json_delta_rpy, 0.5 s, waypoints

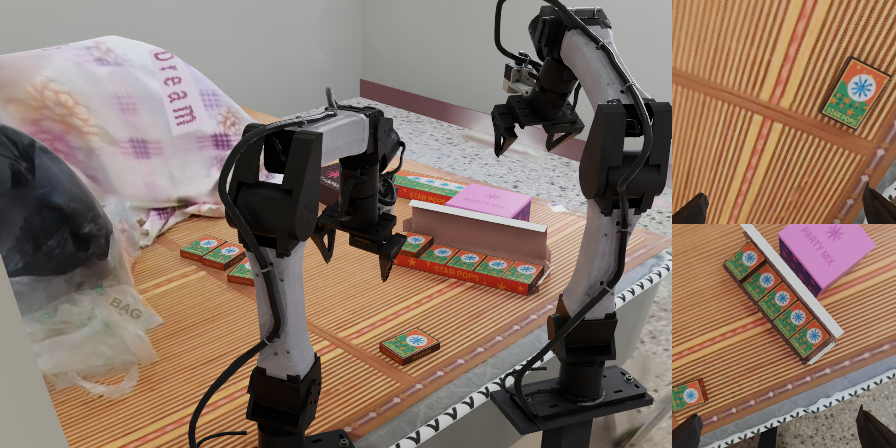R 278 -271 298, 47 1 -89, 1 -100 -1, 92. L 224 42 159, 20 -7 -98, -72 -69 -9, 92. Camera -914 468 783, 86 -30 -42, -33 -95 0

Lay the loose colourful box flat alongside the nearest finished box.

{"left": {"position": {"x": -19.6, "y": -76.6, "z": -108.8}, "rotation": {"roll": -1.5, "pitch": 6.4, "yaw": -24.7}}}
